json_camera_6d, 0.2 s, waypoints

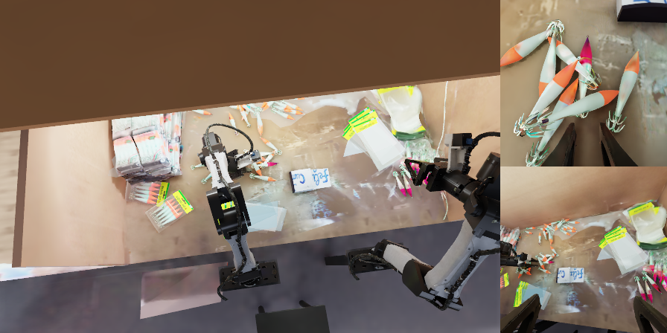R 449 -11 864, -29 -48 83, 95 -4 31, 93. L -8 3 1258, 62 9 78, 22 93 -29, 26. Camera 1239, 0 -28 -96
{"right": {"position": [0.449, -0.011, 0.864], "rotation": [0.114, -0.879, -0.464, 0.949, -0.042, 0.312], "gripper": 0.093}, "left": {"position": [-0.008, 0.003, 1.258], "rotation": [0.751, -0.351, -0.560, 0.220, 0.932, -0.288], "gripper": 0.026}}

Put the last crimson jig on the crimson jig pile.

{"right": {"position": [0.449, -0.012, 0.864], "rotation": [0.113, -0.878, -0.464, 0.949, -0.044, 0.313], "gripper": 0.093}, "left": {"position": [-0.009, 0.004, 1.272], "rotation": [0.756, -0.338, -0.561, 0.215, 0.937, -0.274], "gripper": 0.026}}
